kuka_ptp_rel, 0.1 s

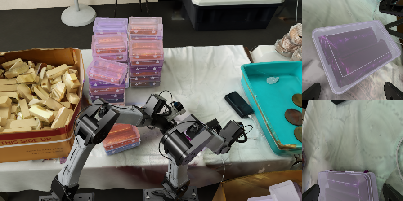R joints -57 86 31 2 -35 20, 257 -414 61, 75 -9 -65, -61 -46 -64, 92. L joints -48 128 81 1 32 3, 292 -267 43, -1 -79 -61, -91 -25 34, 92. Camera -433 -86 1138, 63 -5 -77, -7 -100 1

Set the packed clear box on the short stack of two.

R: PTP_REL {A1 -0.06, A2 0.02, A3 -0.02, A4 0.00, A5 -0.02, A6 -0.05}
R: GRIP(92.2)
L: GRIP(92.0)
